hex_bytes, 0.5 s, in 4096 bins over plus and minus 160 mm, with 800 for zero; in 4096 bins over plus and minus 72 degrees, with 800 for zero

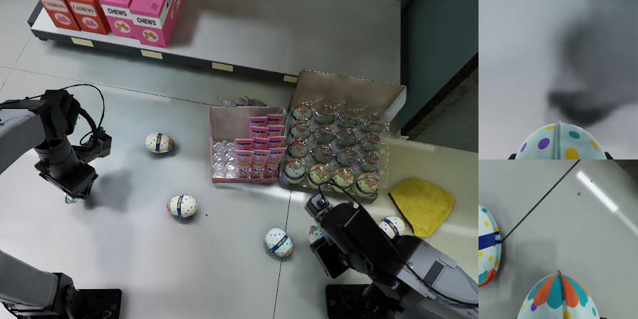R 201 722 121, -21 93 31, 83 0 55, 49. L -336 735 236, -9 98 -19, 84 -2 -53, 49. Camera 785, 3 92 39, 100 -3 0

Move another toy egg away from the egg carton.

83625F8F892581A5038869FC8A07E68DA7DAC48881
